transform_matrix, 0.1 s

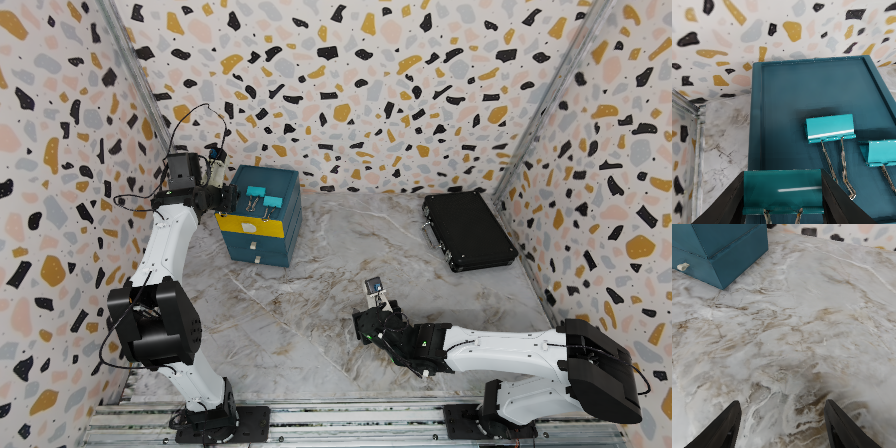R 227 -28 126, 78 27 -57, 33 -94 1, 61. L 486 336 267, 77 -18 -61, -22 -97 0, 49. Camera -147 76 874, 66 -3 -75, -1 -100 3
right matrix: 0.531 0.333 0.779 0.227 0.194 -0.943 0.270 -0.028 0.825 0.007 -0.566 0.126; gripper: 0.061
left matrix: 0.592 -0.223 0.774 0.486 -0.136 -0.975 -0.177 0.336 0.794 0.000 -0.608 0.267; gripper: 0.049

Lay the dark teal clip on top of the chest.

right matrix: 0.531 0.333 0.779 0.227 0.194 -0.943 0.271 -0.028 0.825 0.007 -0.566 0.126
left matrix: 0.603 -0.217 0.768 0.488 -0.137 -0.976 -0.169 0.335 0.786 -0.004 -0.618 0.265; gripper: 0.007
